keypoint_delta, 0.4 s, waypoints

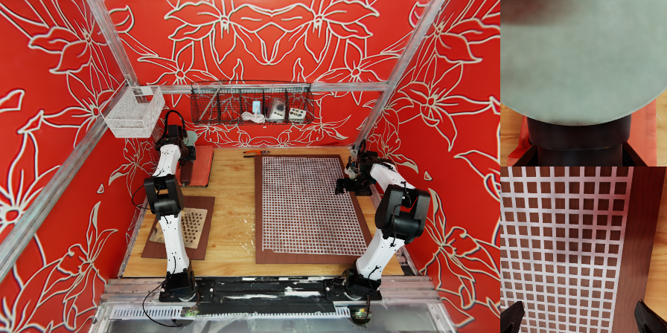R 439 797 512, -11 98 16, 99 12 -3, 92. L -326 754 713, -3 84 54, 100 0 6, 57. Camera 872, -1 76 65, 100 1 0

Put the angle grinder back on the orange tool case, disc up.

R500498499497499502497502501 L501522508470501495549501505
